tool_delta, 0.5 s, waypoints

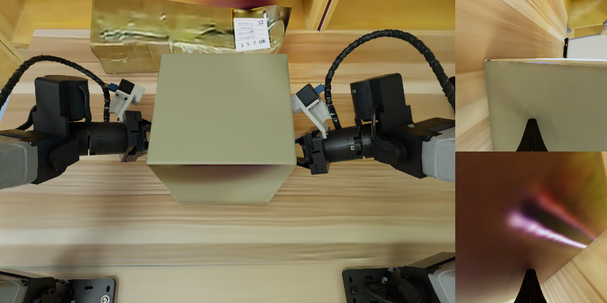R 105 475 194, -86 50 5, 42 68 60, 0. L -107 475 228, 86 44 24, 46 -89 -2, 0. Camera 558, 1 92 39, 100 -1 0

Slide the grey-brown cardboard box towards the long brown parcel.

R489497487503498502500 L526492482504507500500
